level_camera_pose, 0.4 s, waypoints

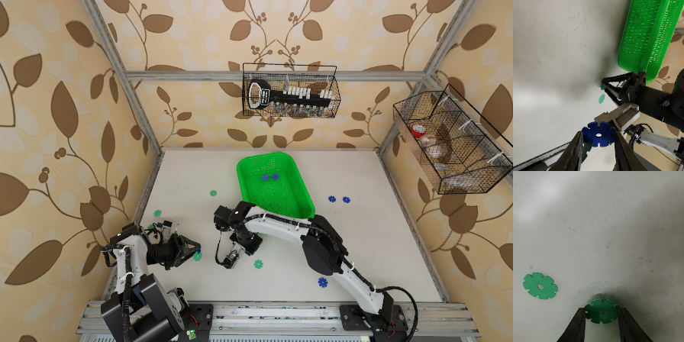R -34 857 330, 5 100 -3, -81 6 59, 31. L -205 756 291, 71 62 34, 52 -79 33, 31. Camera 882, 0 77 64, 100 0 0
R492714332505600497419506559031 L449689323571562534552421533031

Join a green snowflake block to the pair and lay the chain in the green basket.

R496692328499600499422500562020 L449689323571562534552421533020
